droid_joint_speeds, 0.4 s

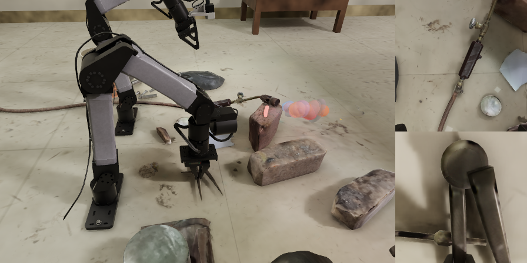R joints 12 95 57 -52 0 -82, 263 -151 27, -2 0 -100, 100 6 -2, 10. L joints 11 77 100 -83 6 11, 283 252 307, 48 1 -87, -2 -100 -2, 92. Camera 219 -777 606, 6 83 -56, 100 -7 0

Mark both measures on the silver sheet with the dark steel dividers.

[0.00, 0.01, 0.01, -0.01, 0.00, 0.00, 1.00, 0.00, 0.00, 0.00, 0.00, 0.00, 0.00, 0.00]
